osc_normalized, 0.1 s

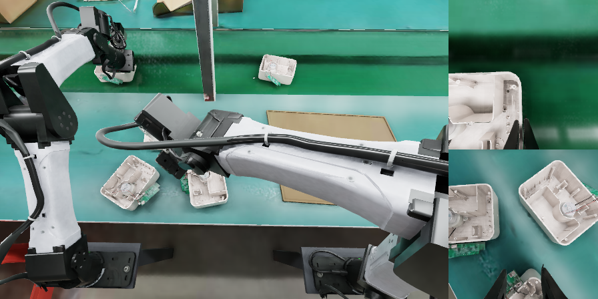R 254 124 102, 29 45 -84, 84 -55 0, 34. L 634 353 29, 57 0 -82, 0 -100 0, 3. Camera 56 -7 552, 43 2 -90, 2 -100 -1

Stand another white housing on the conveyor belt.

[-0.019, 0.022, -0.001, -0.001, 0.001, 0.019, 0.24, 0.000, 0.000, 0.000, 0.000, 0.000, 0.000, 1.00]
